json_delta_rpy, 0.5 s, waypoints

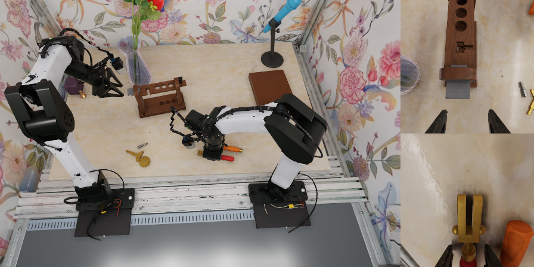R 153 -86 18, 0 -1 -100, 97 -25 0, 33. L 365 251 166, 8 -61 -79, -98 -19 5, 47. Camera -191 -34 829, 47 -1 -88, -4 -100 -1

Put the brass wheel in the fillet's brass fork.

{"right": {"position": {"x": 5.5, "y": -3.2, "z": 38.6}, "rotation": {"roll": 2.0, "pitch": -0.9, "yaw": -2.6}, "grip": 0.36}, "left": {"position": {"x": -61.1, "y": -17.9, "z": -4.7}, "rotation": {"roll": 16.6, "pitch": 2.4, "yaw": 5.6}, "grip": 0.33}}
